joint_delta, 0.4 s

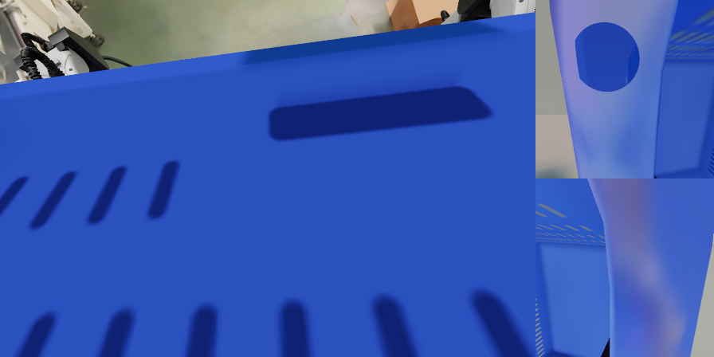R joints 31 118 110 58 11 -23, 486 -175 1429, 63 16 76, 12 -99 12, 10. L joints -15 108 98 58 0 10, 494 291 1436, 64 -18 74, -14 -98 -12, 9. Camera 460 15 1632, -21 -6 -98, 7 99 -7

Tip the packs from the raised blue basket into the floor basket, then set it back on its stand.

R534455349619515479490 L489449338656493496491
